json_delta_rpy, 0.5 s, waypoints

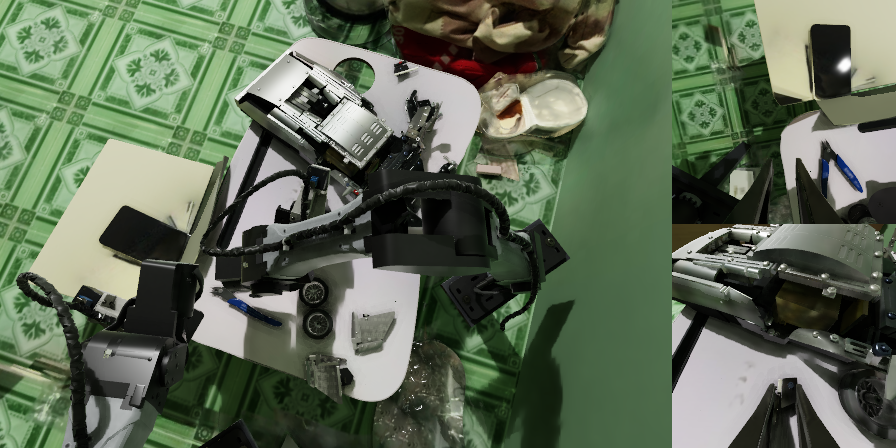R 268 -93 16, 50 -58 -64, -76 -65 -1, 22. L 210 202 100, 33 18 -93, 49 -87 0, 24. Camera 59 5 799, 20 -13 -97, -54 -84 0

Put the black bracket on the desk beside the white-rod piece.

{"right": {"position": {"x": -2.2, "y": -8.3, "z": 22.9}, "rotation": {"roll": -3.2, "pitch": -1.2, "yaw": 1.3}, "grip": 0.00}, "left": {"position": {"x": 0.0, "y": 0.0, "z": -0.1}, "rotation": {"roll": 0.1, "pitch": 0.1, "yaw": 0.0}}}
